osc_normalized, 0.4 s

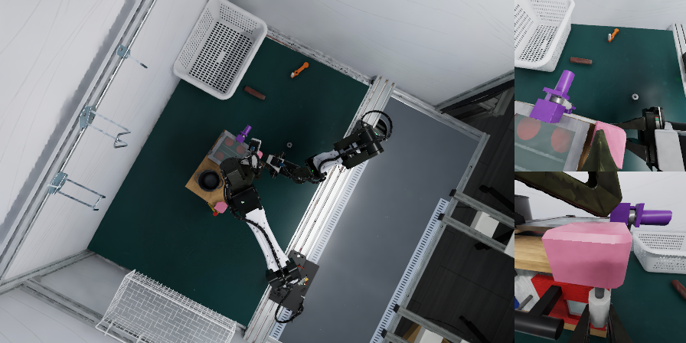R 330 -59 130, 99 7 -9, 7 -100 0, 17. L 347 -54 228, 12 -72 -68, -99 -14 -3, 0. Camera 286 43 1378, 2 -4 -100, -89 -46 0

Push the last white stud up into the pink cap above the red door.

[-0.003, 0.002, -0.001, 0.000, 0.000, 0.000, 1.00, 0.000, -0.002, -0.002, -0.004, 0.000, -0.001, 1.00]
